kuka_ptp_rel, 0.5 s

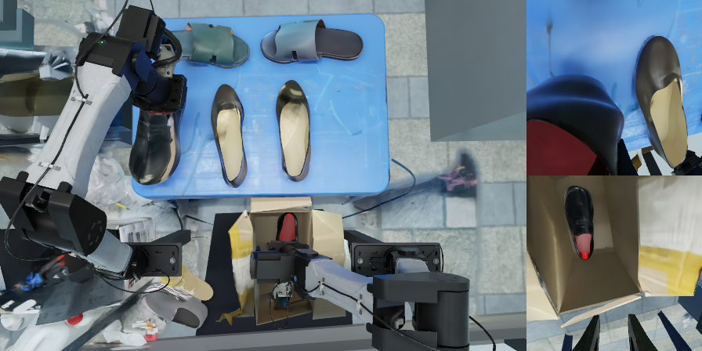R joints 88 102 35 -12 0 -88, 11 -33 -58, 1 20 -98, 8 98 20, 27. L joints -14 112 95 -74 11 -8, 351 189 114, -5 -18 -98, -10 -98 19, 9. Camera 157 -5 858, 5 1 -100, 0 -100 -1

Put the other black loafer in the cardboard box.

R: PTP_REL {A1 -0.01, A2 -0.10, A3 -0.34, A4 0.90, A5 -0.13, A6 -0.08}
R: GRIP(27.8)
L: PTP_REL {A1 -0.03, A2 0.01, A3 0.20, A4 -0.08, A5 -0.16, A6 -0.05}
L: GRIP(0.0)
